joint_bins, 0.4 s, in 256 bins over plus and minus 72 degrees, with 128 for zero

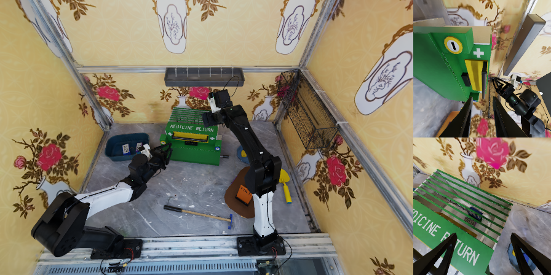R joints 20 119 126 -53 -1 0, 518 -113 272, 65 25 -71, 35 -94 0, 90. L joints -29 81 34 42 0 -91, 376 95 220, 87 -48 -9, 9 -3 100, 33. Camera -130 -64 895, 64 -2 -77, -2 -100 1

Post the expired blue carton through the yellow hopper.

128 128 128 128 128 128 251 128 128 128 128 128 128 94
